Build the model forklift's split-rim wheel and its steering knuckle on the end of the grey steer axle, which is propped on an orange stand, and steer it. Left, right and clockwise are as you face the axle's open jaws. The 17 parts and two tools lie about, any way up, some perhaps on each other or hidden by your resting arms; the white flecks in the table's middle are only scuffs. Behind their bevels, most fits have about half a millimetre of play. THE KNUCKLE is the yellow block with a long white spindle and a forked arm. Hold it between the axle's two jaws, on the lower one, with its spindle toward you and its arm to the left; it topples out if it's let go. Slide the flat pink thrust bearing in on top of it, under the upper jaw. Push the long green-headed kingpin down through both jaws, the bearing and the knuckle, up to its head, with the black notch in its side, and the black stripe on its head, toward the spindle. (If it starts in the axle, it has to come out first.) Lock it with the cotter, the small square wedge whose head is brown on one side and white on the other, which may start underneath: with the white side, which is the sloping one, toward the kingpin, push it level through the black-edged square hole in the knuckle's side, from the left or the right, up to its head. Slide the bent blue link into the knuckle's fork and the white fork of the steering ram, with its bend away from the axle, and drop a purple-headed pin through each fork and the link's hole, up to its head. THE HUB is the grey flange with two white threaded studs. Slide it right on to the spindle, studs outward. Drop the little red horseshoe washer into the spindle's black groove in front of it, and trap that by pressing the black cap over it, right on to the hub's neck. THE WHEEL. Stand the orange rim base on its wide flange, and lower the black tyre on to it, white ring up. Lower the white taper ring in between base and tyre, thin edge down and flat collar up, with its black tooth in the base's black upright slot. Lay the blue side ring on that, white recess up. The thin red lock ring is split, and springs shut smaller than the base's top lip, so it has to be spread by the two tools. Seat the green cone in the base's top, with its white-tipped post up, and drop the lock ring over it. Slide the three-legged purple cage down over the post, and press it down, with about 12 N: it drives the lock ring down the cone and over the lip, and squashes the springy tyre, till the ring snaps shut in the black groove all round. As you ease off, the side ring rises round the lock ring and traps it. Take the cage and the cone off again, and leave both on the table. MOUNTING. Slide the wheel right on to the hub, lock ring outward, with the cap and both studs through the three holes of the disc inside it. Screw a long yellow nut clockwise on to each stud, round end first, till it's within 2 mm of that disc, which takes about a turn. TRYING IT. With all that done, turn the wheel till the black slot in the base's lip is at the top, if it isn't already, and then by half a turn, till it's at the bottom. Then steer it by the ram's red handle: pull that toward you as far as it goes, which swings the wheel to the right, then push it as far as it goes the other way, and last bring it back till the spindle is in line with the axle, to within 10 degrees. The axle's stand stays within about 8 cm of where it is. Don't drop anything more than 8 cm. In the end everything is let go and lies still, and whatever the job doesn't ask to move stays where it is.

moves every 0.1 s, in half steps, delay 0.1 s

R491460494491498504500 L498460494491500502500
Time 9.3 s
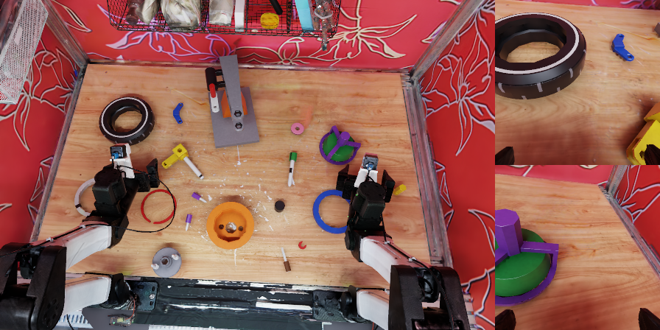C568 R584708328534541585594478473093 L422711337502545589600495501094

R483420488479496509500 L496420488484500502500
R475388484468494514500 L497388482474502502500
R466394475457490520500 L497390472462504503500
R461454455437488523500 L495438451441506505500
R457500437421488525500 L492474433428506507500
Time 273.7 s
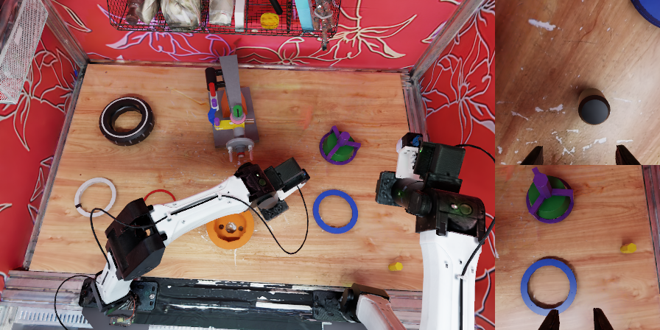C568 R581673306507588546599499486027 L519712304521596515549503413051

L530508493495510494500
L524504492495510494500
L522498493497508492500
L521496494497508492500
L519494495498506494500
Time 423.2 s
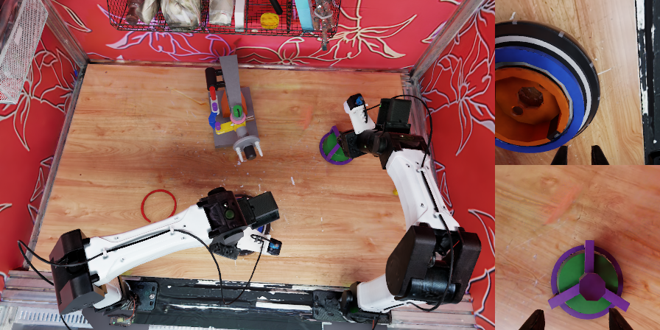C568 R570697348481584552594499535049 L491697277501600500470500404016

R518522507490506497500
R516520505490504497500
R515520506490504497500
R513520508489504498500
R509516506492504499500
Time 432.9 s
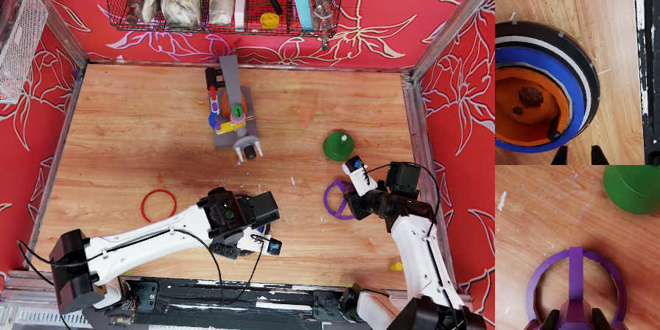C568 R571710311477587544588499548026 L491697277501600500470500404016

R501506502
R503506500
R502508499
R502506499
R502506499
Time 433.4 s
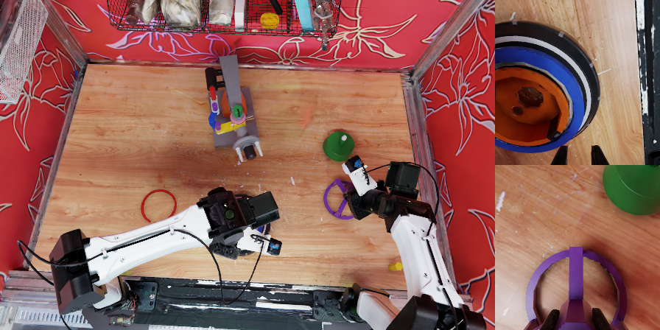C568 R571710311477587544588499548026 L491697277501600500470500404016

hold
hold
R502502499499500498524
R502500499499500498524
R500500500499500498521
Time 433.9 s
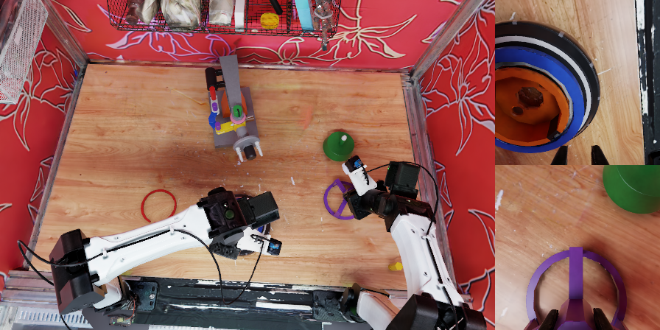C568 R571711311478587543588499547037 L491697277501600500470500404016

hold
hold
hold
hold
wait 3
R505486494 L478508517499500496512
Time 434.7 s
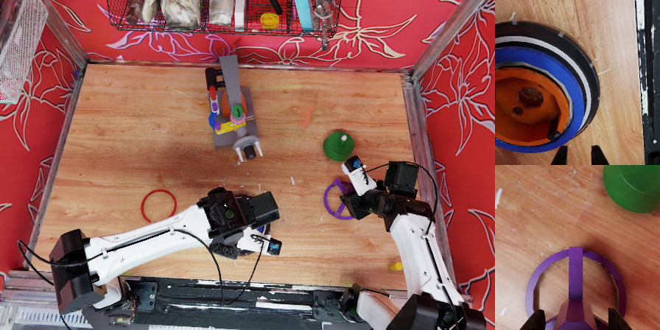C568 R571711311478588543588498548048 L491697277501600500470500404016

R508474487 L454516535500500493512
R512462483 L435522550497500490507
R510462487 L453510543500502490500
R509456486 L461508542500506487500
R507456482 L459512541500508487500
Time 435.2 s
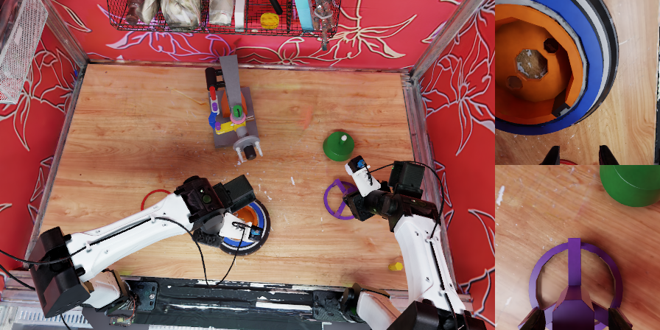C568 R572708309479588542589499547048 L481701283503600498474499403027

R507452480 L442520546498508487500
R504458485 L453512541499506488500
R502458509504496502500 L457512540500508487500
R503458533502494503500 L457514540500510487500
R506454554504494502500 L444520545498508487500
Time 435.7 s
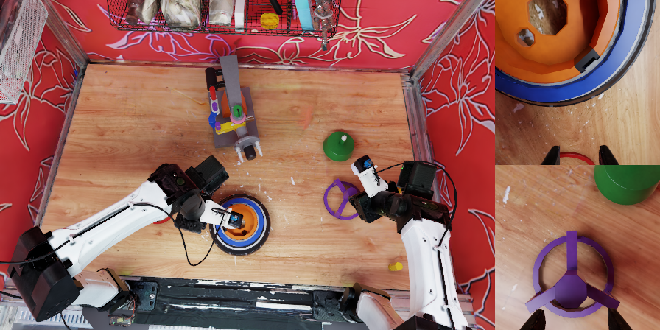C568 R574701308480588542589498546048 L471704291509600496474499403027

R504468545502496503500 L455514537500508490500
R499482546502496503488 L457514535499510488500
R494488555501494504488 L453514538500510487500
R496490574501494504493 L443516544499508486500
R498490560 L454514535500508490500
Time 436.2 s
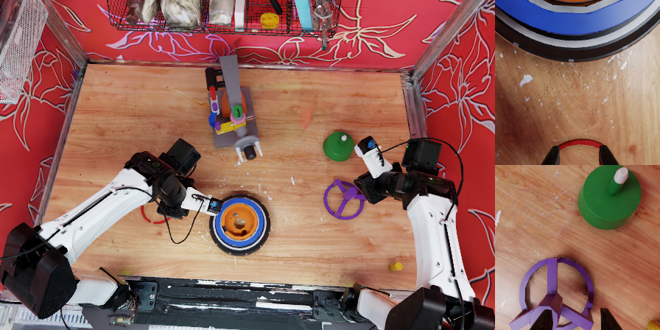C568 R576697319479589541588498548037 L459708300515599495474499403027

R496494561505498504500 L458514534499510488500
R495498566505500504500 L455520537496510488500
R493502583507500502500 L441528542493508488500
R495500569507500502500 L454526532494508492500
R496502564507500502500 L458524534496510491500
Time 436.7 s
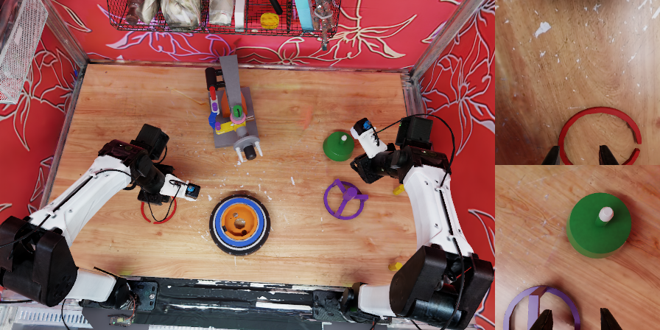C568 R575699331477589540587500550037 L447711309521598495476500403027

R496502558506500501500 L461518535499510488500
R496504561506500501500 L457518540498508487500
R496506554 L459516539497506490500
R499502541 L476510528498508491500
R499500538506502501500 L492506516500508493500
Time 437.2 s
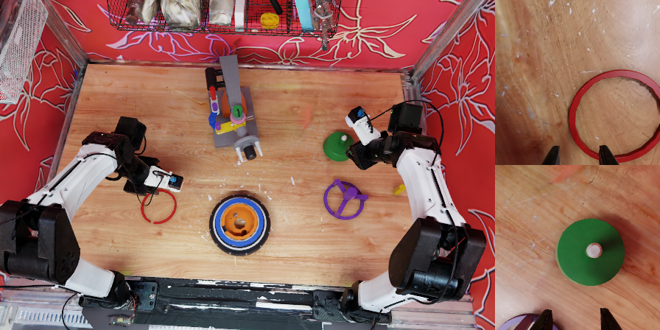C568 R574702341476589540586500550037 L438714316525597493475500403027

R499500536507502500500 L501504504498508494500
R497502535 L504502502496506495500
R497502532 L502502503496502495500
R500500533 L502502503
R501498532 L503504500
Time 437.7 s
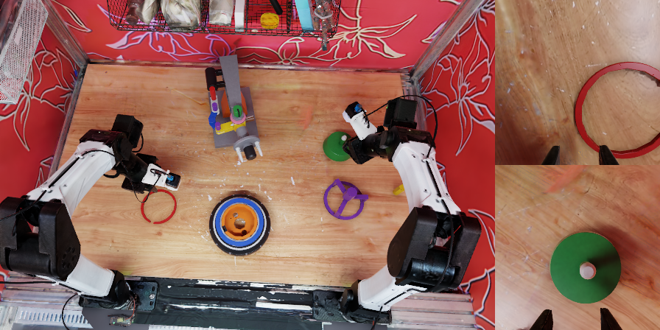C568 R573704345476588541587500550037 L437714317526596494471501404027

R500500530 L502504499
R501500527
R499498521
R502496516
R502494513
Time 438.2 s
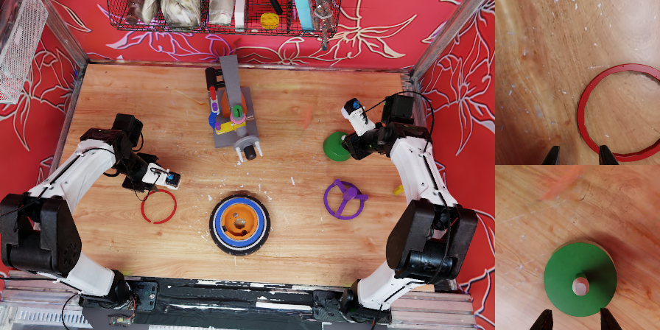C568 R573705348476588541587500550037 L437715317528596493471501404027

R501494512
R501494512
R501494512
R501496512
R500498507
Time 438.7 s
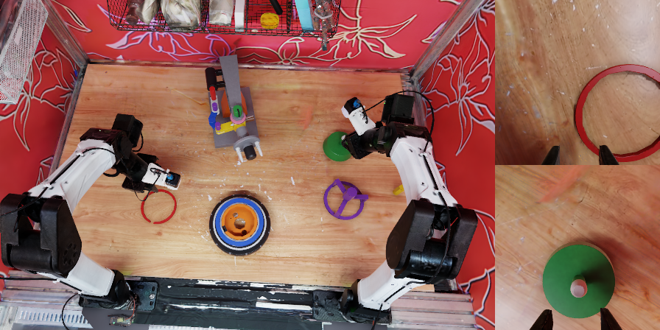C568 R573704349477588542587499550037 L437715317528596492471500404027

hold
hold
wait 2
R496514508
R494526515
R492530516
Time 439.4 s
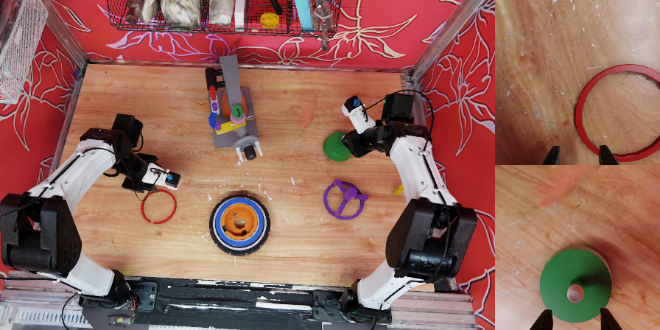C568 R573705351477587543587499550037 L437715317528596492471500404027

R495526516
R496518515
R497516512
R497514510
R496514508
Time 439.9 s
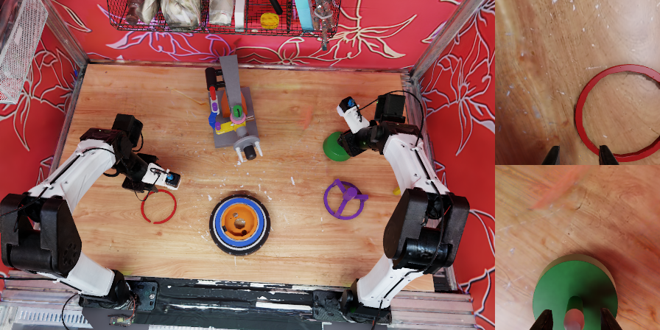C568 R572710353477587543587499550037 L437715317528596492471500404027

R498516507
R498518507
R498516504
R498510501
R499504498
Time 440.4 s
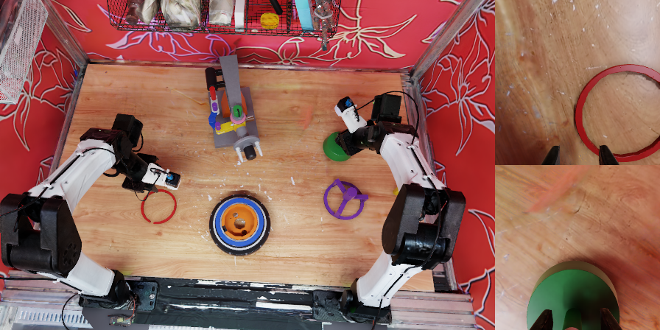C568 R571712355477587543587499550037 L437715317528596492471500404027

hold
R500504497
R500504497
R500504497
R499504496
R499504496
R499504496
R499504496
R499504496
R499502496
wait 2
